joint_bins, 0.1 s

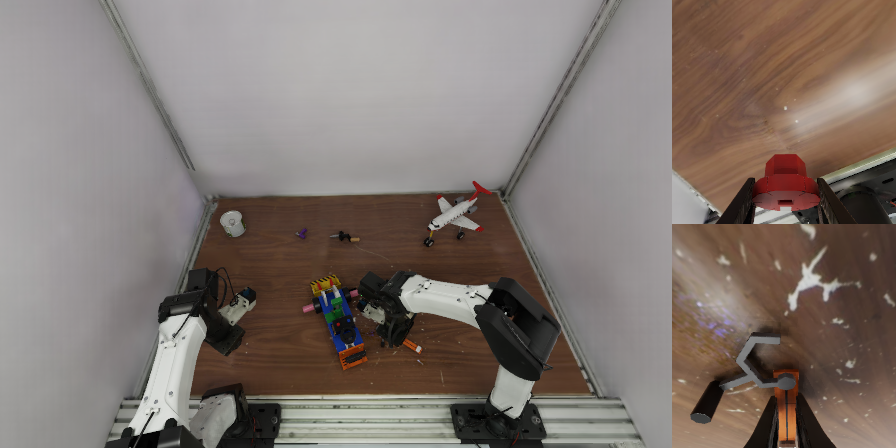R joints 48 104 64 -54 4 -6, 200 -96 17, -1 -12 -99, 81 -58 6, 16. L joints 11 58 46 -71 2 43, 160 332 108, 11 0 -99, -53 -85 -6, 43. Camera -110 37 879, 64 3 -77, 1 -100 -4

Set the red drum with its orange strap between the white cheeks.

128 128 129 127 128 128 32 128 128 128 128 128 128 93
